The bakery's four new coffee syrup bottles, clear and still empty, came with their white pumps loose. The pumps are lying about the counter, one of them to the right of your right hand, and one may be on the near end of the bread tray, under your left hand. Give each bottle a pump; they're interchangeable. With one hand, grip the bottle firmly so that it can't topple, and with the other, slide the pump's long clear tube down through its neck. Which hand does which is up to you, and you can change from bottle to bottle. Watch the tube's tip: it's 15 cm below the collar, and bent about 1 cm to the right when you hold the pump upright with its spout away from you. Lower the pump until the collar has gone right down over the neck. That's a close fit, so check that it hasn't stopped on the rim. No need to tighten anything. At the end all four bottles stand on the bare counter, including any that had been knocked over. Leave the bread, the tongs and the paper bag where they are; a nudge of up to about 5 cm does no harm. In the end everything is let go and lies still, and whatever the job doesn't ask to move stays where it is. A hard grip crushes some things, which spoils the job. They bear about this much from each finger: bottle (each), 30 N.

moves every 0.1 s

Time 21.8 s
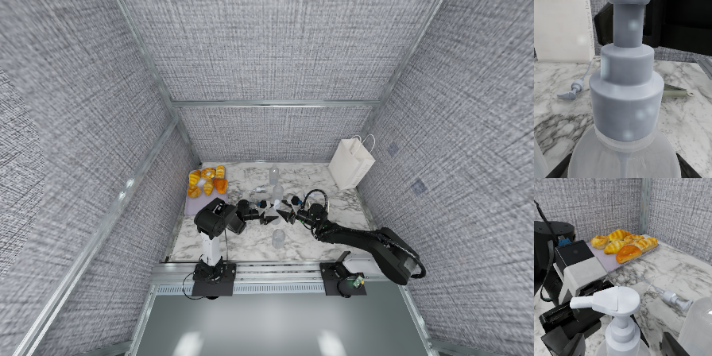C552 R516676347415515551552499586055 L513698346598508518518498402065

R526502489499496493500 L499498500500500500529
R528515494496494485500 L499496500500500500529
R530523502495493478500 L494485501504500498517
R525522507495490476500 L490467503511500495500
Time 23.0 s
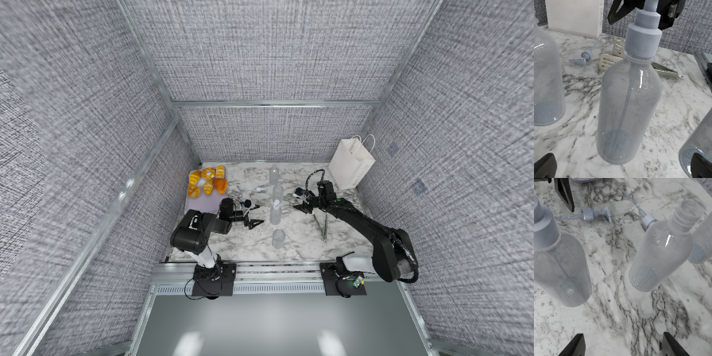C552 R536688360432564535533484593055 L491699344596517520523482404093

R516518511495491485500 L492476528517505495500
R519520511495491483500 L499476537518504495500
R521521511495491482500 L506476539519504494500
R520519512495492483500 L508477539519504494500
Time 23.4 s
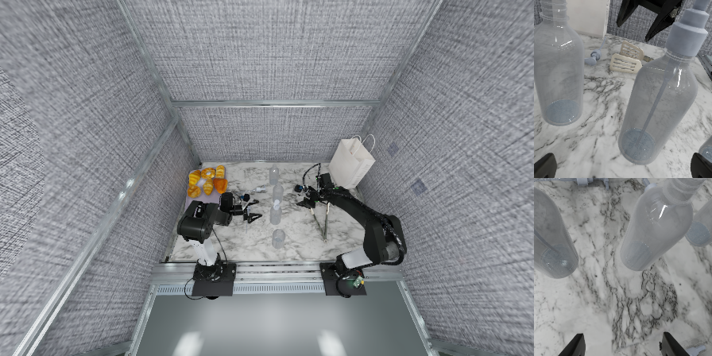C552 R541693366441576528523482596055 L490702354597516519522480404093

R523520513494492482500 L510475542520503494500
R525521513493492481500 L512472544521502493500
R523519512494493483500 L512471541522502493500
R525521512493492482500 L514473542521502493500
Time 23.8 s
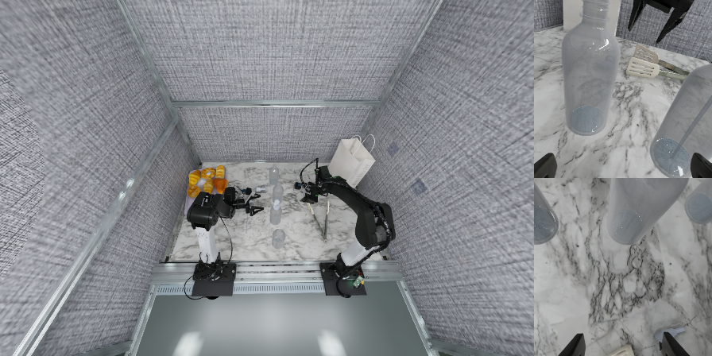C552 R547697372453586523514482597055 L492705365597514519522480405093

R527522511492491481500 L516472543521502493500
R525520511493492483500 L516470539521502493500
R529522512492492481500 L513468525521502494500
R533523513490491478500 L509466512520502495500
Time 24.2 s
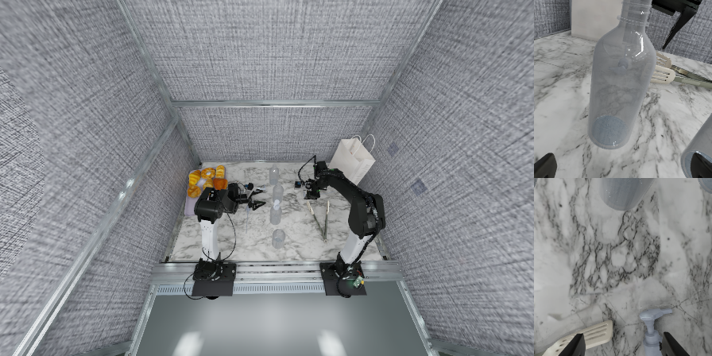C552 R554701379468593516503484599055 L494707374598511519521480404093

R525518510491493483500 L507465508520502496500
R527520507491493483500 L507465508520502496500
R527519502490493484500 L506466508520502496500
R527518506490493484500 L506466508520502496500
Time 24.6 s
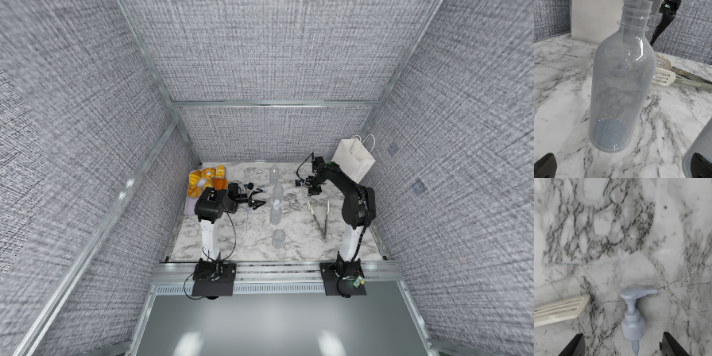C552 R560704386482598512494486599055 L495705375598510519521482404093

R521517502492495488500 L506468506519501496500
R519516498491495489500 L504473504517501497500
R517514497492496490500 L502477503514501498500
R516513501493496491500 L500481503511500498500
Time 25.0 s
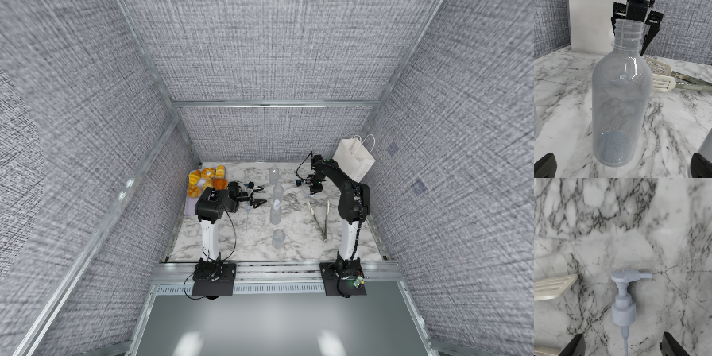C552 R564706389492599509489490599055 L496702376598507519519489402093

R515514499492497492500 L500484502509500498500
R514514497492497492500 L500489501507500499500
R513514497492498493500 L499495501503500500500
R512514496492498493500
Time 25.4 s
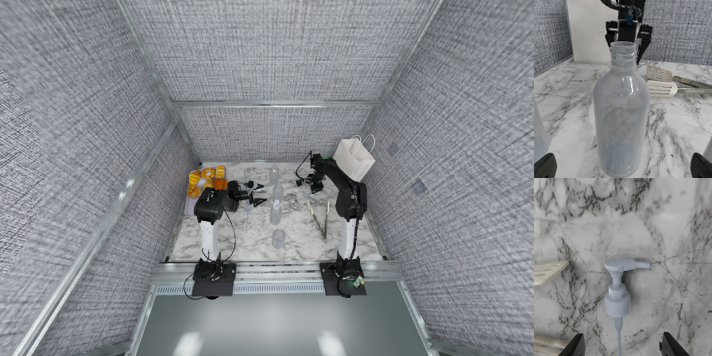C552 R567708391498600508485492599055 L496698376598504519519496402093

R512513497493498493500
R511512495493498495500 L499503501
R508511493493499496500 L499503501
R507511492494499498500 L499503501
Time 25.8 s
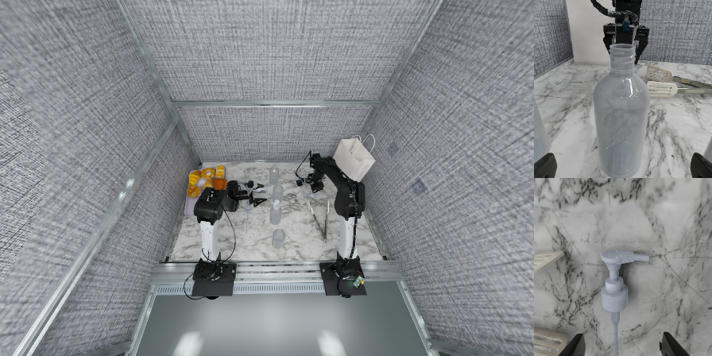C552 R569708392502600507484494598055 L496697376598504518519497402093

R505511492494500498500 L499503501
R505511492494500499500 L500503500
R505511492494500499500 L500502500
R504510493495500499500
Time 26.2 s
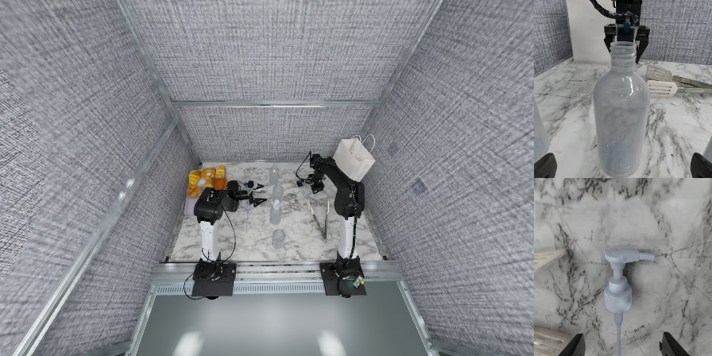C552 R570710391503600504483497599055 L496698376598504518519496402093

R502506494496500499500
R501503496
R500501497
hold
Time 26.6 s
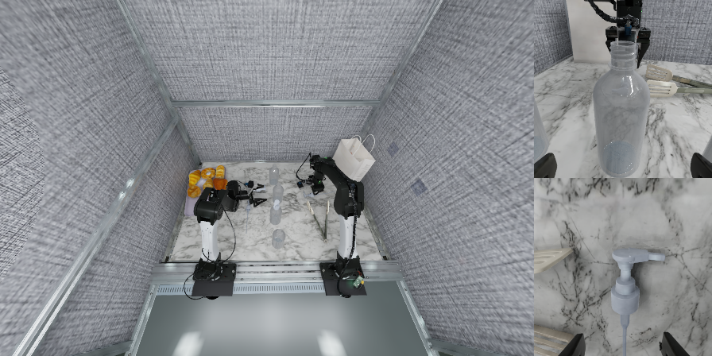C552 R570711390504600501483499599055 L496698376598505518519496402093

hold
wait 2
R501511501 L514497503501499498500
R502522502 L528493507501499497500
R502533502 L541494509501499496500
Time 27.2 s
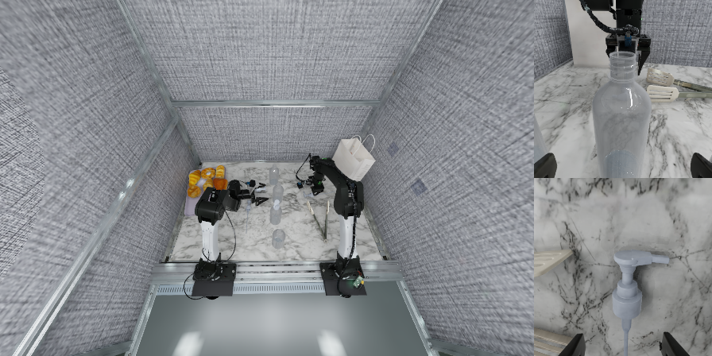C552 R570714389504600500483501599055 L501695377598503518518498402093

R502538503 L546500510500499496500
R501529506 L533508509497498498500
R501522508504501501500 L525512510497497498500
R500518509505501501500 L522513510498496498500
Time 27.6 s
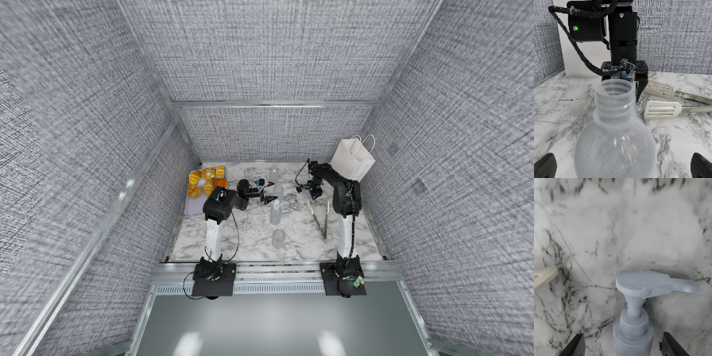C552 R571723389504600499483502599055 L513695379599500516516499401093

R501515506504501501500 L517513509498497498500
R501512506503501501500 L513513504498498499500
R501507505502501501495 L507509503498498499495
R500505504502501500495 L503506504499498499495
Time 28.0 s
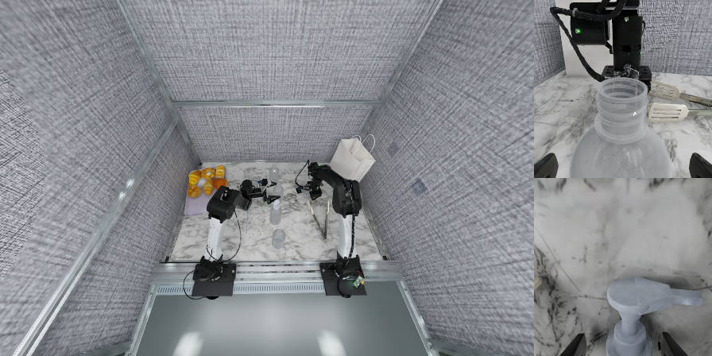C552 R571726389504600500483501599052 L516697380599500517517497402090

R500504503502501500491 L503507503499498499491
R500503503502501500491 L503508501499499499491
R500503502501501501491 L503509501499499500491
R500503501501501501491 L503509500499499500491
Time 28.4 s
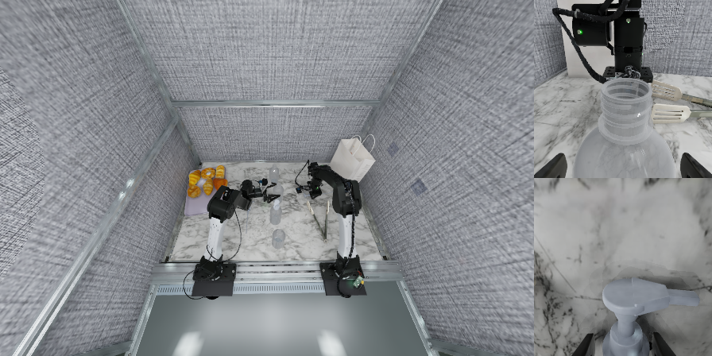C552 R571726390504600501483500599039 L516697381598500518518497402077

R500503501501501500491 L502507500499499500491
R500502500500501500491 L501503500500499500491
R500495501501501500491 L500501501500499500491
R500490501500500500491 L500501500500500500491
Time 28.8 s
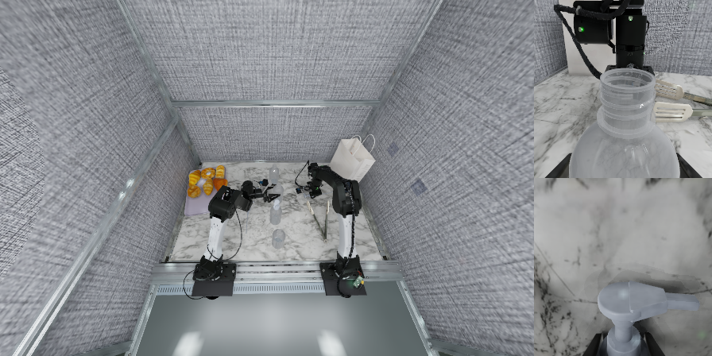C552 R571727390504600501483499599029 L517698381598500519519497402065

R500477501500500500491 L500502500500500500491
R500464501500500500495 L500502499500500500495
R493453500502502505495 L500502499500500500495
R486448497504504509495 L500502499499500500495
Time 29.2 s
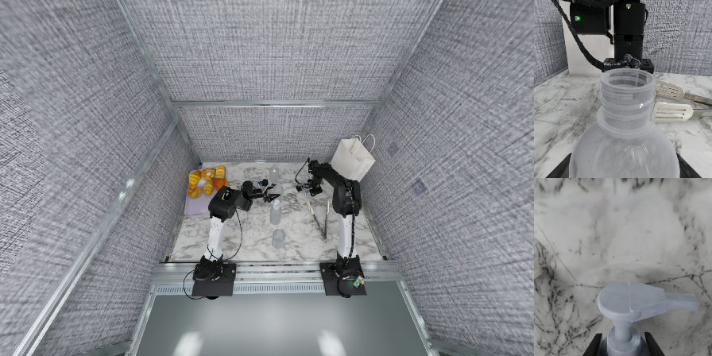C552 R570722391503600501484500599029 L517698381598499519519497402064

R479443493505506512506 L500502499499500500506
R482448495506505511500
R477446497507506514500 L500502499
R473447496508507516500
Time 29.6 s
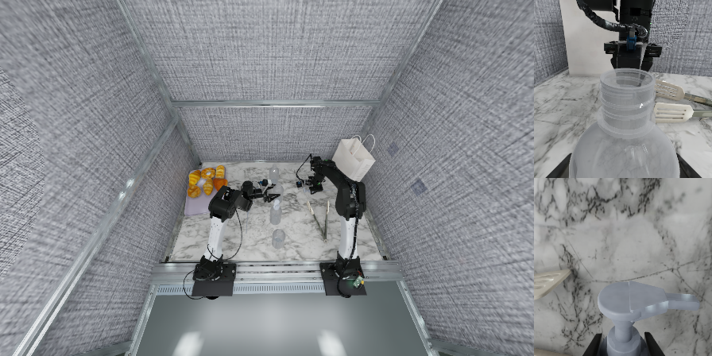C552 R566712389494600504490495599029 L517698381598499519519497402064

R470449496508507517500
R467445495509508519500
R463446494508508521500
R465453494507507519500
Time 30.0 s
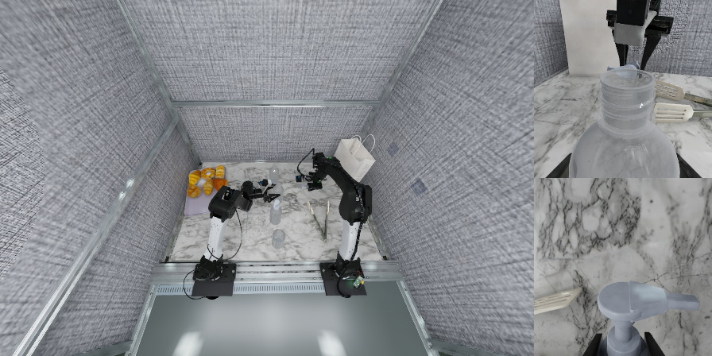C552 R560700388480597510500489599029 L517698381598499519519497402064

R464452496508507521500
R463450496509507522500
R466452497509506520500
R464447499510506521500
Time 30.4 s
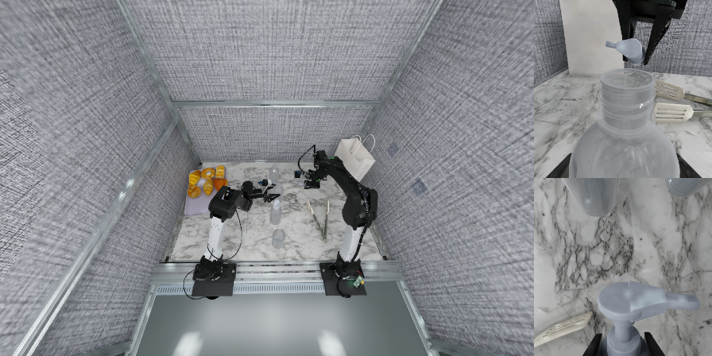C552 R552691386466593516509486599029 L517698381598499519519497402064

R462445499510507523500
R466450499509506521500
R465446499510506523500
R464443500510506524500
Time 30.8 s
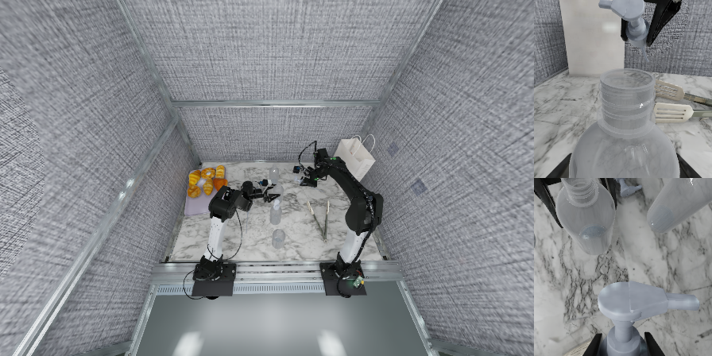C552 R545681386454586523519484597029 L517698381598499519519497402064

R467446500510505522500
R466441500511504523500
R465438500511504525500
R468441500511503523500
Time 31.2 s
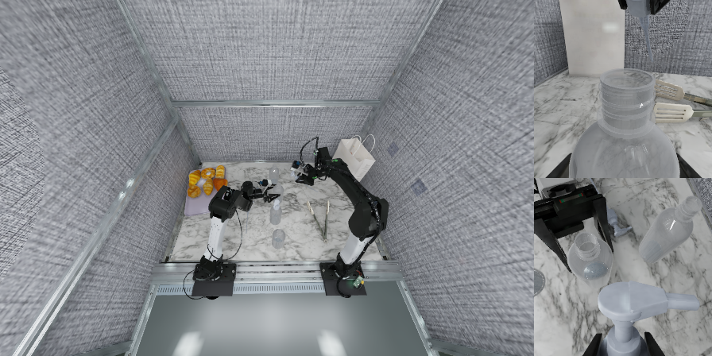C552 R537672386442576530529485595029 L517698381598499519519497402064

R467437500511503524500
R466434500511503525500
R469437499511503524500
R469434498512502525500
